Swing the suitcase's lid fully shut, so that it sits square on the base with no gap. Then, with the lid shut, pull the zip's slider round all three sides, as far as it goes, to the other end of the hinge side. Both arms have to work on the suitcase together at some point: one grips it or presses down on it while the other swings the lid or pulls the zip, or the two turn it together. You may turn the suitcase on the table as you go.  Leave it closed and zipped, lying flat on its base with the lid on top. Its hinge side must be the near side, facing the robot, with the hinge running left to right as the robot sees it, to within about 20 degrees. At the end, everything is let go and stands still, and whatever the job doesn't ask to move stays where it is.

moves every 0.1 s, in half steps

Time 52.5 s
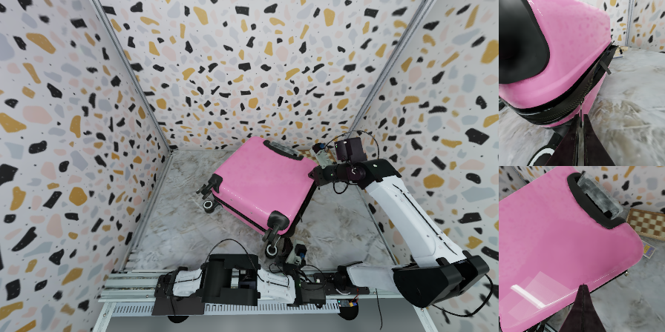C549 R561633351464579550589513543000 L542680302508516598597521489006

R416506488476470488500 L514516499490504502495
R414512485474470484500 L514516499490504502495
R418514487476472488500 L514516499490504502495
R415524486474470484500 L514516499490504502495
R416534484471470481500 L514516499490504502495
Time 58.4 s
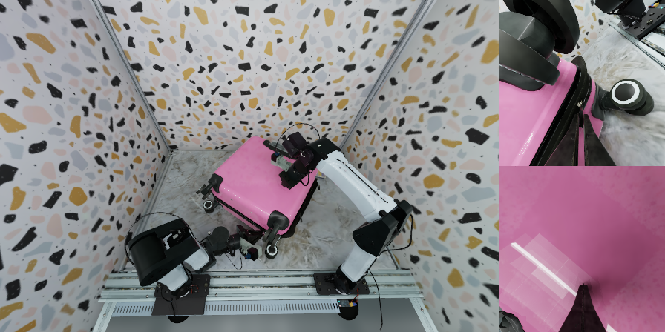C549 R538645346476596515576509564000 L515677306593520530506573432006

R503586471467498481500 L475526518452522498494
R503586471467498481500 L470524523445516496494
R503586471467498481500 L459524527437500499494
R505586470467498481500 L452526532432490503494
R505586470467498481500 L436528540436474512494
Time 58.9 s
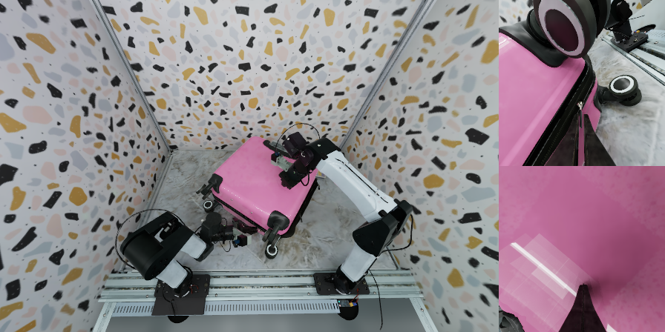C549 R538645346476596515576509564000 L508678311597520516502557418006

R505586470467498481500 L424528547443466520494
R503586471467498481500 L436528540456468520495
R503586471467498481500 L433530542464466517495
R503586471467498481500 L426528547468462511495
R503586471467498481500 L435526541474466510495
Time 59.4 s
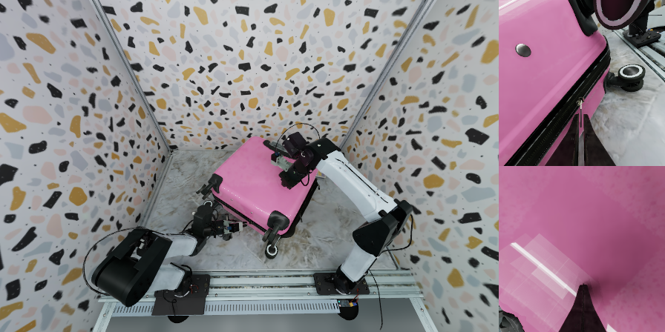C549 R538645346476596515576509564000 L497679318593529525512540409006

R505586470467498481500 L430524545475466501495
R505586470467498481500 L423522550476466492495
R503586471467498481500 L427520548478468489495
R505586470467498481500 L424516552479466485495
R505586470467498481500 L418516554478464483495
